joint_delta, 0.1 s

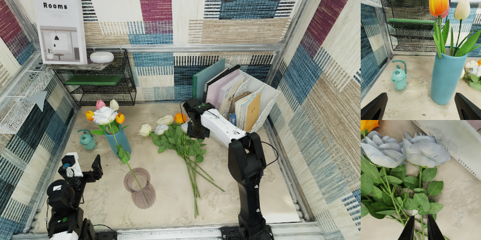R joints 24 118 102 -63 9 35, 416 -144 107, 23 -6 -97, -20 -98 1, 20. L joints 11 20 7 8 11 1, 265 324 197, 100 1 -10, 1 -100 0, 92. Camera -109 -34 886, 63 -3 -78, -4 -100 0

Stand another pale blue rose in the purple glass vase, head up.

R501501471536500493501
